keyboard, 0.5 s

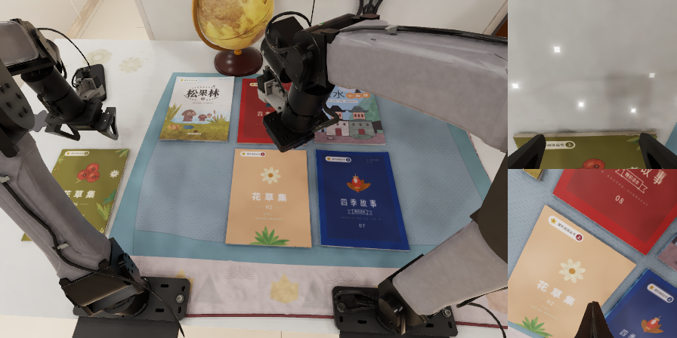R 57 445 326, -10 98 16, 86 1 51, 0. L -395 514 410, 1 100 3, 100 -1 -3, 92. Camera 545, -2 86 51, 100 2 0

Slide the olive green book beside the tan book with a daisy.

R> a5 w2 q3 L> f5
